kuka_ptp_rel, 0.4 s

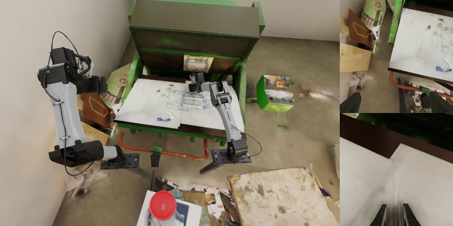R joints 10 169 119 -2 -9 1, 614 -170 0, 57 26 -78, 26 -96 -13, 23. L joints 13 77 99 -84 6 11, 277 357 479, 48 0 -88, 1 -100 0, 92. Camera -149 30 1021, 46 -1 -89, -4 -100 -1

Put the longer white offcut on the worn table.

R: PTP_REL {A1 0.07, A2 -0.69, A3 -0.21, A4 -0.24, A5 0.19, A6 0.19}
R: GRIP(9.2)
